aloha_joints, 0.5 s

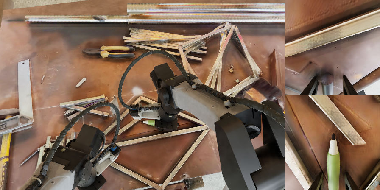R joints 4 103 62 -46 -6 -62, 316 -189 14, 4 11 -99, 91 -41 -1, 37. L joints -36 96 54 -49 -1 28, 216 74 13, -1 2 -100, -90 -44 0, 42. Camera 91 -43 702, 44 -15 -88, -33 -95 0
[-0.632, 1.678, 0.941, -0.853, -0.013, 0.483, 0.45, 0.070, 1.805, 1.090, -0.804, -0.113, -1.077, 0.40]

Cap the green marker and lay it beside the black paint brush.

[-0.624, 1.658, 0.961, -0.886, -0.004, 0.491, 0.04, 0.068, 1.786, 1.111, -0.840, -0.118, -1.079, 0.03]
